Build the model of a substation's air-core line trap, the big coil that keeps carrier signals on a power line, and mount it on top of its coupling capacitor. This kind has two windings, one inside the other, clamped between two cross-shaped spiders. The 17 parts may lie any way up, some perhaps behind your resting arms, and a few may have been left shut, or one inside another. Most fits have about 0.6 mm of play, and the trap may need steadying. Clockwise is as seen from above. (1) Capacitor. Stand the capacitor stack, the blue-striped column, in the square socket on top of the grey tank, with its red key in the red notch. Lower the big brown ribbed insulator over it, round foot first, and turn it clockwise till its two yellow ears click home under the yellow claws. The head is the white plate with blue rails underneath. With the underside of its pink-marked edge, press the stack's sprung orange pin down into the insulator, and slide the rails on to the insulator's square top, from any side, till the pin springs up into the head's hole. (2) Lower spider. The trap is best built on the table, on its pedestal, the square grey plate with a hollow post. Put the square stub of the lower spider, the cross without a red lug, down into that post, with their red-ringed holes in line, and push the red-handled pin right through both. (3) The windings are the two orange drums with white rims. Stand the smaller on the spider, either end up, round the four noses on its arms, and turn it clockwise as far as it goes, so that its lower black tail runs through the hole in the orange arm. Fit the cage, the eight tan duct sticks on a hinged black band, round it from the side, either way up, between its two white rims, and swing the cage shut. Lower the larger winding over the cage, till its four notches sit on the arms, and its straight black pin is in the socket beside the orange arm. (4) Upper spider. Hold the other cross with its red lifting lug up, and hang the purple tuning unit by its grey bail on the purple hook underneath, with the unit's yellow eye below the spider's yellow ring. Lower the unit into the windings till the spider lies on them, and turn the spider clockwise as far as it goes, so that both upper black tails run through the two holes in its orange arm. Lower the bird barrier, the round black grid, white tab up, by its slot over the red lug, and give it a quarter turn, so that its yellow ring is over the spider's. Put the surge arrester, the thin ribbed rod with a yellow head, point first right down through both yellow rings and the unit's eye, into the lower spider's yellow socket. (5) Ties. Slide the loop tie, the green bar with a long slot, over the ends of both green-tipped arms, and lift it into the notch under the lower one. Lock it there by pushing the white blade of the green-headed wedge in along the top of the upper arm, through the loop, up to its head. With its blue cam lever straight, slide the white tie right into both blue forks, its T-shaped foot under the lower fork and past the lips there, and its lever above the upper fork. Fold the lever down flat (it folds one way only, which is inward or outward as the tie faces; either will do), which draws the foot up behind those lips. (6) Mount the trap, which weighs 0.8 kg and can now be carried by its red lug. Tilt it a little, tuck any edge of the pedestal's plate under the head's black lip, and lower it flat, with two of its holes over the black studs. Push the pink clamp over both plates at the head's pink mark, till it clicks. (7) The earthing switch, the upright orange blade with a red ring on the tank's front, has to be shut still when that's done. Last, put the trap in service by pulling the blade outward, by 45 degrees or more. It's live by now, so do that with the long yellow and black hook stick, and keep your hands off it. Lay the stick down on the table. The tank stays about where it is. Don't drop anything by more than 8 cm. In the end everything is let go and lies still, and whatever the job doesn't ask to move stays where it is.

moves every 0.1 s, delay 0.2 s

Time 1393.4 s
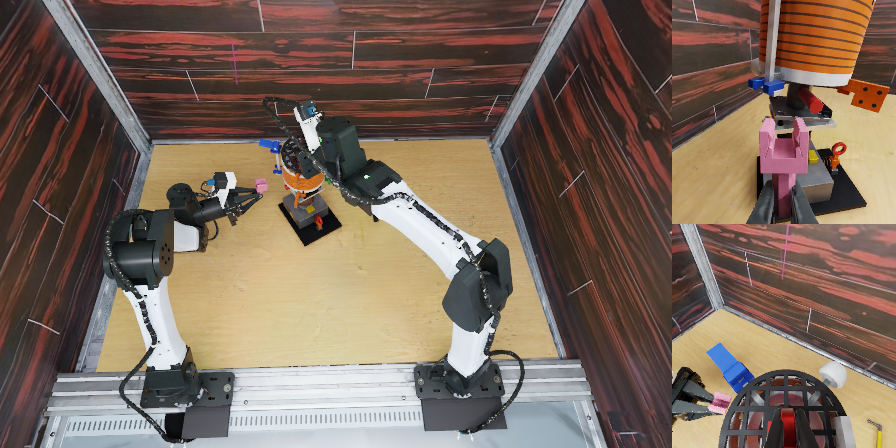C559 R485658397450540577583499555008 L455701392592500539539501408013

R495506507497500499493
R495506506497500499493
R495506506
R496506506
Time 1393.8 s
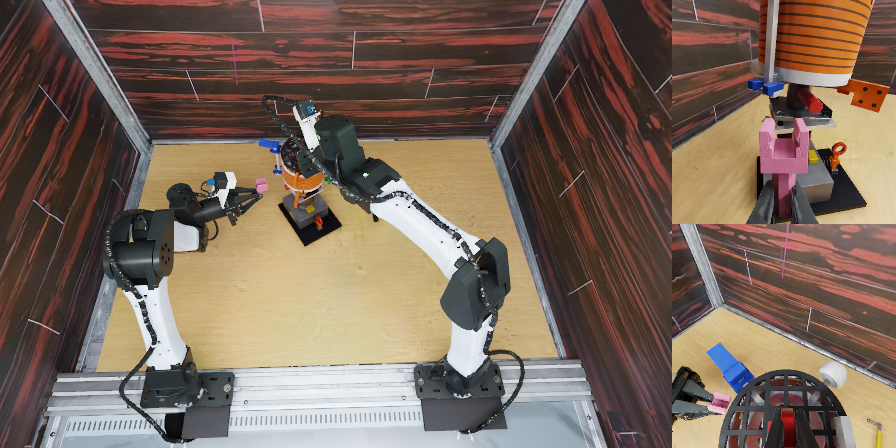C559 R484658397450541576583499555008 L455701392592500539539501408013

R496506506
R496506506
R496506506
R496506506
R496506506
R496506506
R496506505
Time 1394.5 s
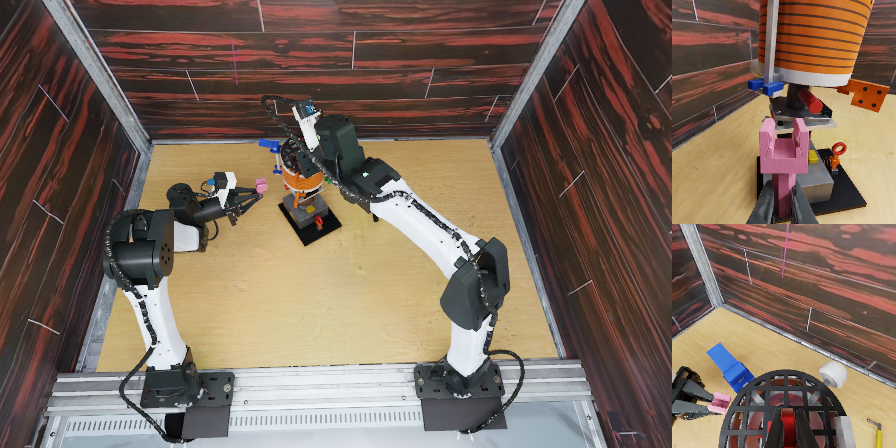C559 R484658397450541576583499555008 L455701392592500539539501408013

R497506503
R497505502
R497505502
R497505502
